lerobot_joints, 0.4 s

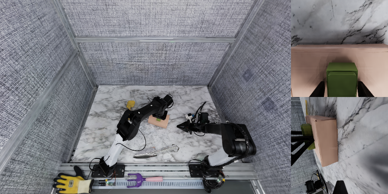R joints -3 92 30 0 -58 33, 280 -176 42, 29 83 -49, -18 -45 -87, 0. L joints -46 132 114 -62 -5 -25, 355 -37 54, 20 -6 -98, -34 -94 -1, 44. Camera -124 72 881, 64 0 -77, 0 -100 0
{"right_j1.pos": -2.8, "right_j2.pos": 92.1, "right_j3.pos": 30.3, "right_j4.pos": -0.4, "right_j5.pos": -57.7, "right_j6.pos": 33.2, "right_grip.pos": 0, "left_j1.pos": -45.6, "left_j2.pos": 132.1, "left_j3.pos": 114.2, "left_j4.pos": -61.7, "left_j5.pos": -5.5, "left_j6.pos": -25.1, "left_grip.pos": 48}

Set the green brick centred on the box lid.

{"right_j1.pos": -2.8, "right_j2.pos": 92.1, "right_j3.pos": 30.3, "right_j4.pos": -0.4, "right_j5.pos": -57.7, "right_j6.pos": 33.2, "right_grip.pos": 0, "left_j1.pos": -45.5, "left_j2.pos": 131.4, "left_j3.pos": 114.2, "left_j4.pos": -61.7, "left_j5.pos": -5.5, "left_j6.pos": -25.1, "left_grip.pos": 49}
